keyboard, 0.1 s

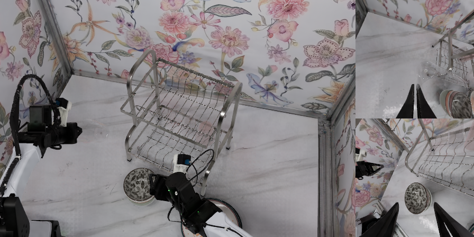R -52 1014 516, -46 50 74, 81 57 12, 67. L -340 1009 695, 38 69 62, 92 -33 -20, 5. Camera 1204, 0 80 59, 100 0 0

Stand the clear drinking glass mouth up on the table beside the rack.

R> d4 f4 w2 q2 l4 x10 L> d2 f4 w10 k2 q1 j1 x5
